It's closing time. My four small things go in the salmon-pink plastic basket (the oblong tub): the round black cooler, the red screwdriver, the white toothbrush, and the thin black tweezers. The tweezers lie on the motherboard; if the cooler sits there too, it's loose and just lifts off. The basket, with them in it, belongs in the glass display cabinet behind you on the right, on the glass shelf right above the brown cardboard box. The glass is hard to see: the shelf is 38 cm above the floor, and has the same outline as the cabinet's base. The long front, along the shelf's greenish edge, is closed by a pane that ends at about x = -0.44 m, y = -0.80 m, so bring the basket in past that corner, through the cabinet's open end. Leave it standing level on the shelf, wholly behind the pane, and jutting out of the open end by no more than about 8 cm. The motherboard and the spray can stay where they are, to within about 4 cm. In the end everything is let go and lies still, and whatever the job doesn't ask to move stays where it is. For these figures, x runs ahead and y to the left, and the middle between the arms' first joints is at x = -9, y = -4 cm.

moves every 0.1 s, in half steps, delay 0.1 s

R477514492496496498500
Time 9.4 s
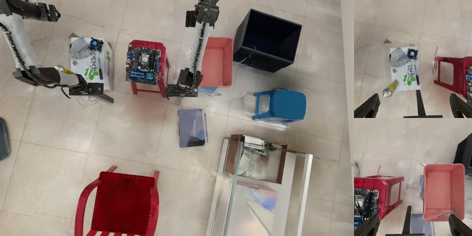C585 R540695383501589546600500497094 L363693384501587549600500497093

R454526483490490497500
R416548467481482496500
R397558455479480494500
R381570443475480493494
R379574439473480491494
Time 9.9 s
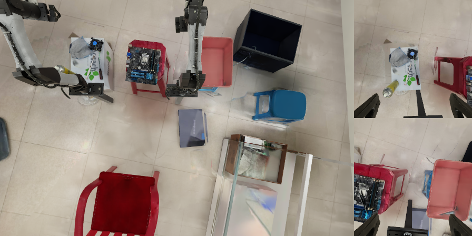C585 R525703379497593536599499512092 L363693384501587549600500497093

R381576439473484491488
R383578438473486489488
R385582440473488489488
R381586445473488489488
R382588447475488491488
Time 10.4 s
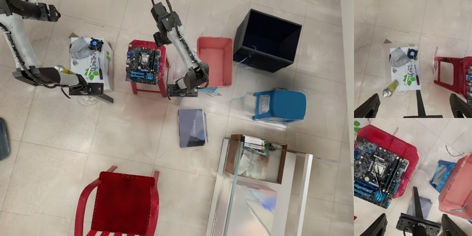C585 R497719366497598517594497535072 L363693384501587549600500497093

R379588445477488492488
R388590448479490494488
R396592449479492496488
R425590462484496498488
R451586473488500499488
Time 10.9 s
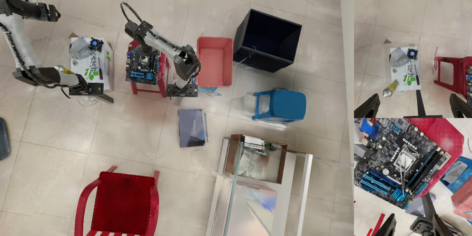C585 R473738356501600503588498548049 L363693384501587549600500497093

R476564486494504501492
R487546493
R491526495
R497516494
R501510492
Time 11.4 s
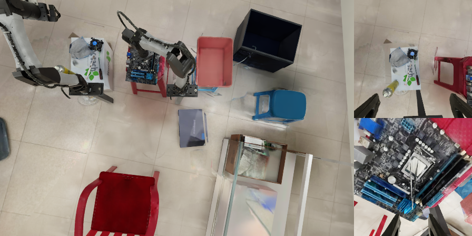C585 R469748355499600501588500548039 L363693384501587549600500497093

R505510489496500496500
R507510487493500495500
R509510487493500495500
R507506489495500494500
R507504489495500494500
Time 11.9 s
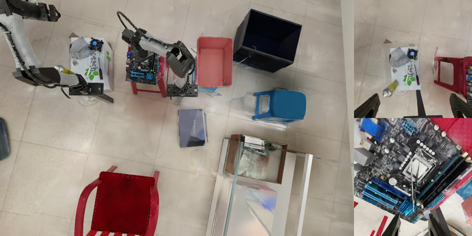C585 R468748355499600501588500548039 L363693384501587549600500497093

R507502493
R506502495
hold
hold
hold
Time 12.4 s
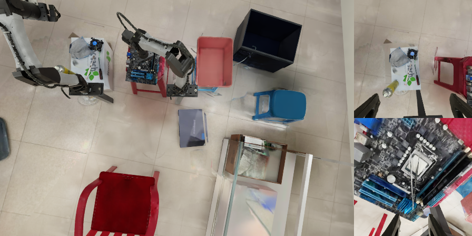C585 R469749353501600499588499548039 L363693384501587549600500497093

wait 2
R500524500500504502500
R500548498500506502500
R500558498502506502500
R492552505502506504500
R485538510505504508500
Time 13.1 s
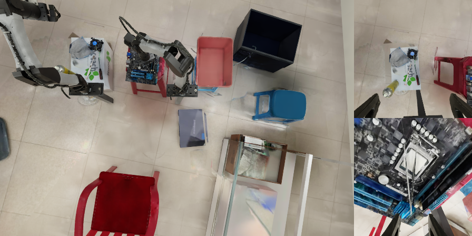C585 R471756352504600497589498546039 L363693384501587549600500497093

R483532510505502508500
R485532510505500506500
R487532509505500506500
R489532507505500506500
R489530507505500506500
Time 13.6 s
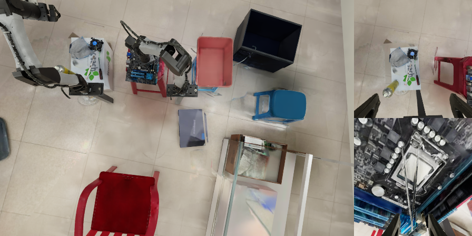C585 R471763352503600497590498544039 L363693384501587549600500497093

R489526507505500506500
R489522507505500506500
R489516505
R489512505
R490508505
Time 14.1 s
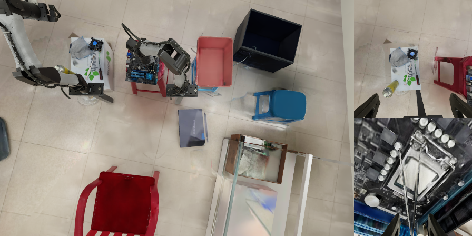C585 R470767352502600498590499544039 L363693384501587549600500497093

R492504505
R494502503502500502494
R494502503500500502494
R494502503500500502488
R496502502500500502488
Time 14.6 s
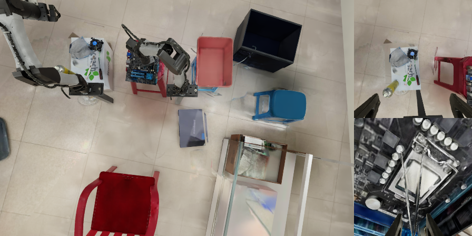C585 R470768353502600498590499544031 L363693384501587549600500497093

R496500502502498502488
R498500502502500502488
R498500500500498500490
R500498500500500500492
R500498500500500500494
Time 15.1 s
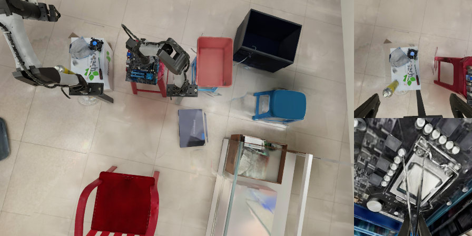C585 R469768353501600499590500544012 L363693384501587549600500497093

R500498500500500500495
R500498500500500500495
R500498500500500500504
R500498500
R500498500
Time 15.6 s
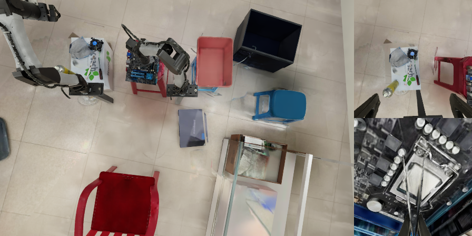C585 R469768353501600499590500544011 L363693384501587549600500497093

hold
R500482500
R500466498
R504430500
R502396504
R545380523502520504500
R594382536502540500500
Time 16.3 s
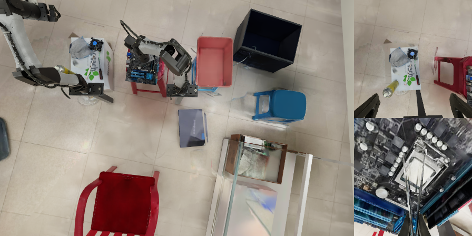C585 R469759353500600499590500544011 L363693384501587549600500497093

R648416546499558494500
R668442546497566490500
R670472546497568490500
R674496543495570490500
R670514542495568492500
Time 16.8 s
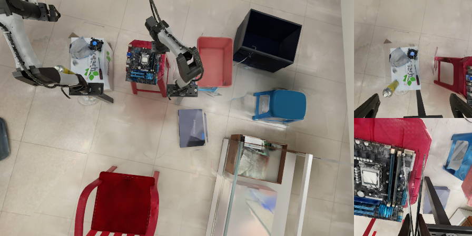C585 R496745365500600499600500503011 L363693384501587549600500497093

R664524547497566492500
R660532549499562494500
R657540555501562494500
R657548557502560496500
R658548563504560496500
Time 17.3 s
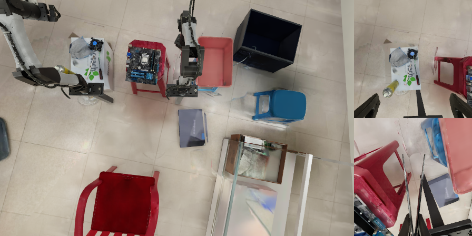C585 R530752374501600494588496453011 L363693384501587549600500497093

R658544569508560495500
R661544573511560493500
R662550567511560493500
R662556563511562495500
R655574558511560495500
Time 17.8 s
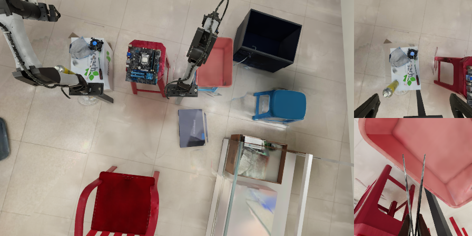C585 R562763384498600493560496420011 L363693384501587549600500497093

R645588553511558495500
R601620539510542497500
R564642529510528497500
R532650521508516495500
R518648518508508495500
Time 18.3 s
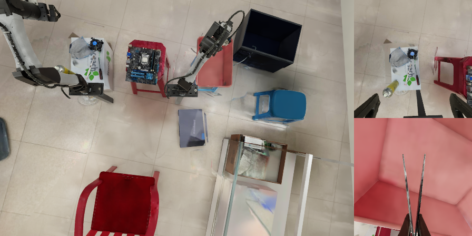C585 R584786389497600495534497406011 L363693384501587549600500497093

R516626516510506495500
R516604516509504493500
R516574514509504493500
R515556512508504495500
R513544509506504495500
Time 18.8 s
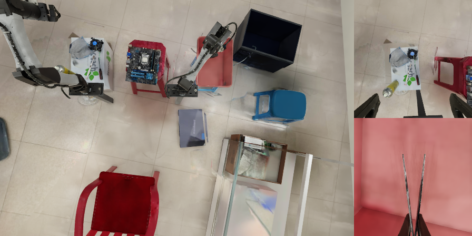C585 R584808390497600497532498405011 L363693384501587549600500497093

R511540505
R511526505
R511516505
R511508505
R508508503
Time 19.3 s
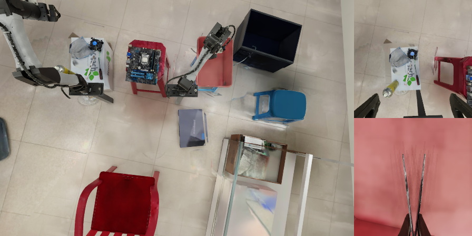C585 R584813391498600499532499405011 L363693384501587549600500497093

R508508501
R508508501
R506506499
R504504500
hold
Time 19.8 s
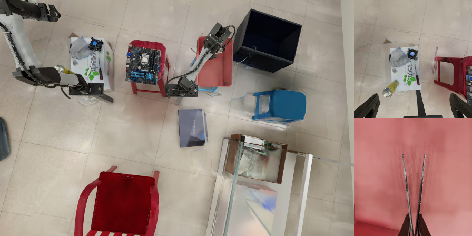C585 R585813391499600499532500405011 L363693384501587549600500497093

hold
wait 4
R500500498500500500516
R500502498500500500516
R500502498498500500511
hold
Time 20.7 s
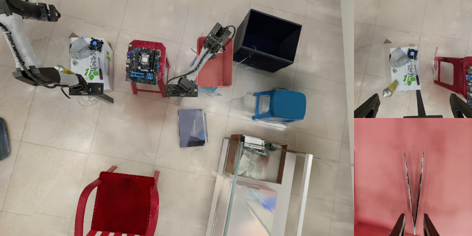C585 R585813392499600500531500405026 L363693384501587549600500497093

hold
hold
hold
hold
R500484498
R500470498
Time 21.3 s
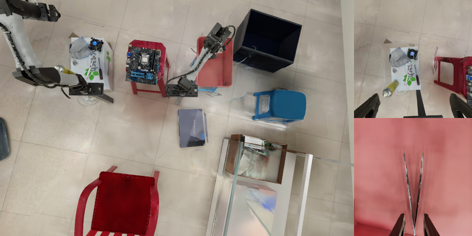C585 R585814392499600499531500405027 L363693384501587549600500497093

R502434500
R505400506
R498354486507478493500
R492328461509456491500
R474336424505432487508
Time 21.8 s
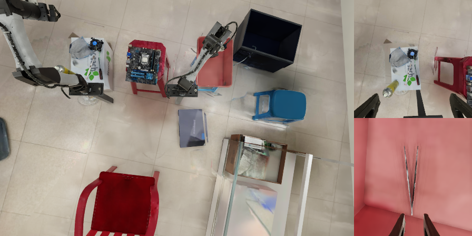C585 R584801389499600498535499406027 L363693384501587549600500497093

R466356411502414486508
R449390403498404484516
R437412404496398482512
R428432409496396480517
R422444414495396476511
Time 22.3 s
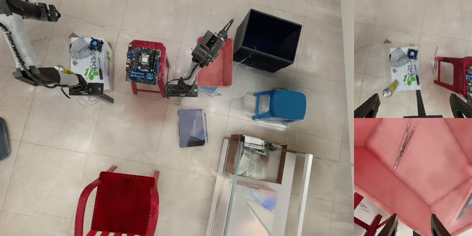C585 R575777371507600501574495433049 L363693384501587549600500497093

R421460424495396476507
R426472430495400476500
R448502447496422480500
R466528463496440484500
R486538483497462490500
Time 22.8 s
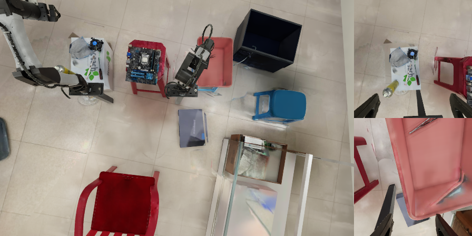C585 R559772354518598504597483484058 L363693384501587549600500497093

R498530504503476492500
R506514519507486493500
R504506520510490495500
R502500514508492495500
R499500510506494497500
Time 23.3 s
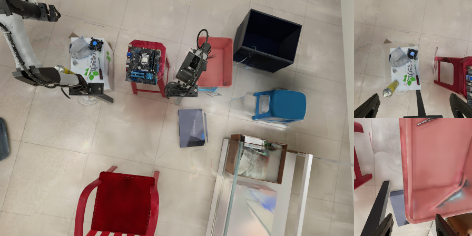C585 R558776352520598503598480495058 L363693384501587549600500497093

R497500506506494497500
R497500506506494499500
R496500504504494500500
R499496508506496499500
R499496508
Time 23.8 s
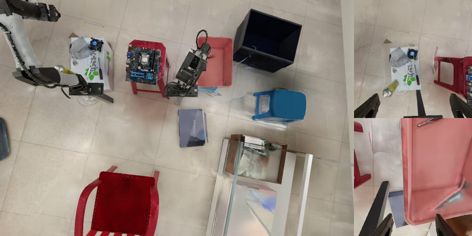C585 R558777353521598504598479497058 L363693384501587549600500497093

R498498504
hold
hold
hold
hold
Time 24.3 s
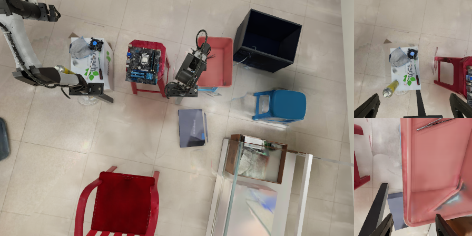C585 R558776353522597507598478497058 L363693384501587549600500497093

hold
R505520506 L502528496496498498500
R509540511498502500500 L503554492492498499500
R511558511 L506600483486494498500
R513564511 L506620479486492498500
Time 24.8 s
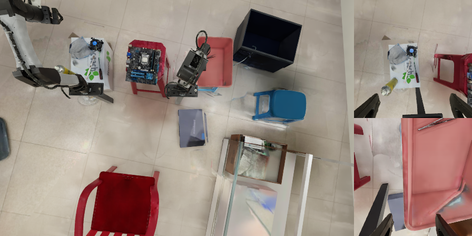C585 R558780354521598505598479497058 L363700383502590544600499497093

R515550512504504496500 L506638479488490499500
R516538516508502495500 L504642483490488501500
R516528516508502495500 L505646487492486501485
R513528513506502495500 L503646492492486503485
R511528507 L501646492494486503480
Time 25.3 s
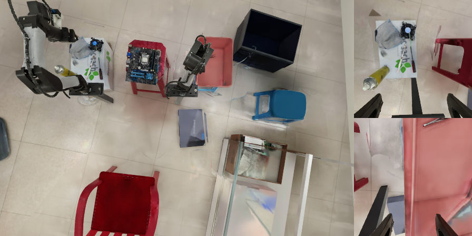C585 R559789355521598505598479498058 L366733374504596527600495502083

R510530503 L501646494494486505487
R510526501 L501648492494486505481
R510522501 L503652492492486505487
R508516501 L503652490494484505482
R506514499 L503652490496484504489
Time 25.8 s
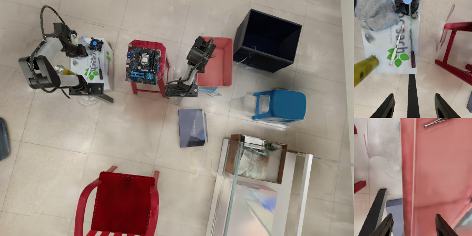C585 R560794356522597507598479497058 L368766365503599512600496509051

R506510497 L501648492499486506494
R503508494 L501644494501486506500
R503506494498502500460 L499630506507488505500
R503508492496502500460 L498618514511490507500
R503508492496502502462 L495594527517492506500
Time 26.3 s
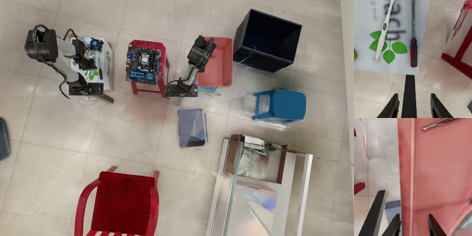C585 R560794357522597508597478497029 L370798355502600499599498515043

R501506492496502502482 L495574531517494506500
R502502496 L494548533517496506500
R500502496 L495532529513496505500
R500502496 L494516523511498505500
R500502496 L495508513506498503500
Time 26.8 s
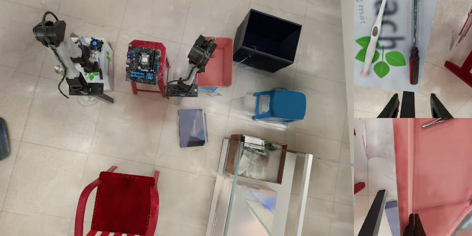C585 R561795356522597507598478497003 L370811357501600504598499517043

L496504502
L497504492
L496504486494498503500
L496504484494498503500
L496504486494498503500
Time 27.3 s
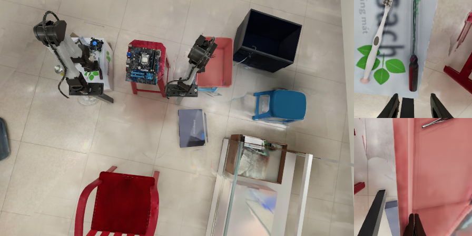C585 R561795356522597507598478497003 L370811360500600508598498518043

L499502488
L499502490
L499500494
L499500494
L500500496
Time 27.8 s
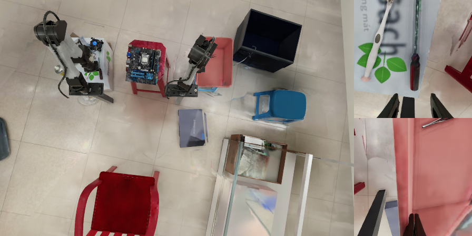C585 R561795356522597507598478497003 L369812359499600507598500518043

hold
hold
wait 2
R500492498 L504524500500504500500
R500482498 L506548497500506500500
R491478513500514500498 L506558501502506500500
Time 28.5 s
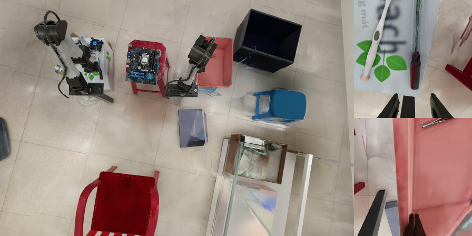C585 R561795356522597507598478497003 L370814357499600504598500518043

R483476526500528500498 L504550518508506501500
R478480543500542498498 L502536534514504500500
R480484553500552496498 L502530536514504500500
R486490554500562496498 L499528530512504501500
R490492551499566494498 L500528522508504501500
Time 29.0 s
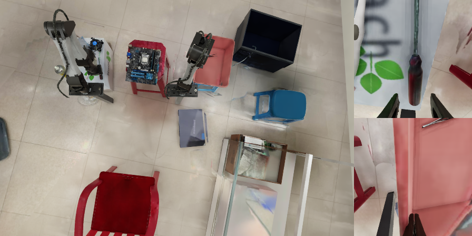C585 R557793364519598503597481482003 L370823357499600503599500517043

R497492549499568492498 L500530516506502499500
R499492544497568492498 L500530516506502499500
R503492546497568492498 L502526516508504499500
R505490546497568494498 L502520516508504499500
R507490542495566494498 L502514518506504499500
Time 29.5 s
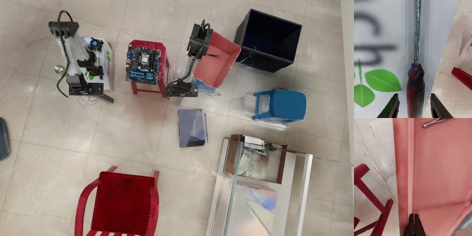C585 R556793378519598496583482448003 L370829356499600503599500517043

R508490537495562494498 L500510518506502499500
R504498522493548495498 L500506516506502499500
R501504508493536495498 L502504514506502499500
R497510494494522497498 L502504514506504499460
R493514491496514496498 L502502514506502499460
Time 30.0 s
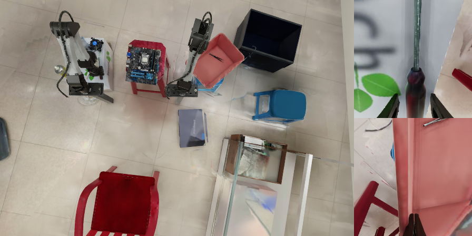C585 R559794386519598490564480426003 L370830357498600504599501517033

R491508491498510498498 L506504515506502497478
R489506495498508500498 L506504515506502497478
R489504495498506500534 L506502515506502497478
R489504495498506500534 L505502513504502498490
R491502495500504500522 L505502510
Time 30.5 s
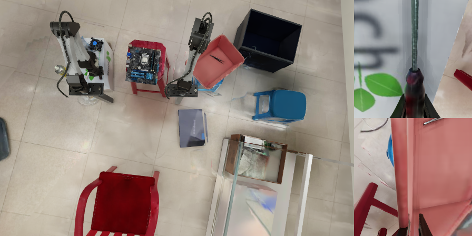C585 R559795385519597488561479424025 L369831356497600504599502517022

R494498499 L505500508
R494498499 L505500508
R494496501 L505500508
R498496502507496489500 L505500508
R502496504516494480500 L505500506
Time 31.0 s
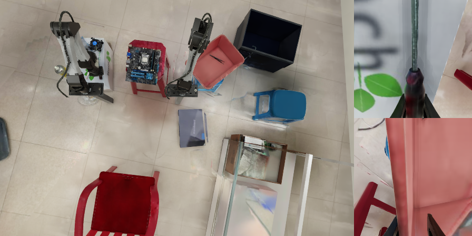C585 R558796384518597487560478423036 L370831357497600504599502516022

R507492507528490465500 L505500506
R517482524541488451500 L505500506
R525476544552486442500 L503500506
R532472555558486439500 L503500506
R534470557558490441500 L503500506
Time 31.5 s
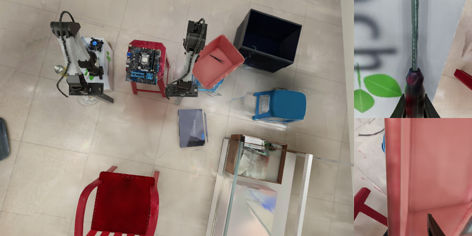C585 R555799379537593499563474427036 L370831357497600504599502516022

R535466559558492445500 L503500506
R531464561553494452500 L503500506
R528470551544494459500 L503500506
R524474540533498468500 L503500506
R522476532525498475500 L503500506
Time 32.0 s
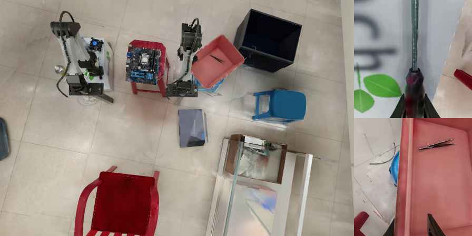C585 R557798382558578523562476425036 L370831357497600504599502516022

R517478528518500482500 L503500506
R515482523513500487500 L503500506
R512486515507500489465 L503500506
R511488511505500491465 L503500506
R509492507503500494486 L503500506
